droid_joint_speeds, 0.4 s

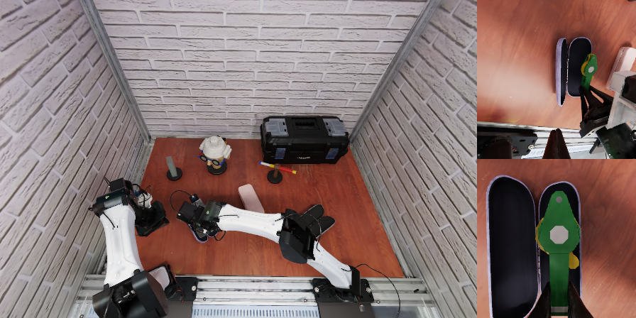R joints 71 139 124 -59 19 33, 223 184 65, 38 13 -92, 55 -83 11, 16. L joints 28 63 57 -81 25 -7, 180 318 173, 24 -35 -91, 50 -76 42, 0. Camera -116 73 900, 62 -1 -78, 1 -100 2

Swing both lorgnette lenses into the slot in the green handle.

[-0.01, 0.09, -0.01, 0.07, -0.02, 0.01, 1.00, 0.00, 0.00, 0.00, 0.00, 0.00, 0.00, 1.00]
